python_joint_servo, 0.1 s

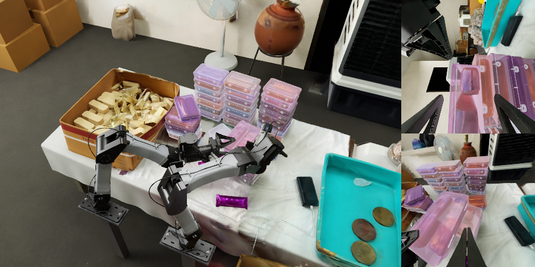R joints -42 77 75 -38 -46 -21, 346 -345 313, 88 19 -44, 13 -98 -15, 3. L joints -53 105 65 39 -2 90, 334 -245 263, 62 -79 -2, -1 1 -100, 88. Camera -462 -466 1200, 63 28 -72, 41 -91 0
right.servo_j([-0.727, 1.345, 1.316, -0.658, -0.810, -0.369])
right.gripper.move(0.003)
left.servo_j([-0.931, 1.833, 1.132, 0.686, -0.028, 1.572])
left.gripper.move(0.088)

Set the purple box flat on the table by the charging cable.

right.servo_j([-0.661, 1.376, 1.423, -0.728, -0.777, -0.365])
left.servo_j([-0.911, 1.724, 1.007, 0.706, -0.011, 1.572])
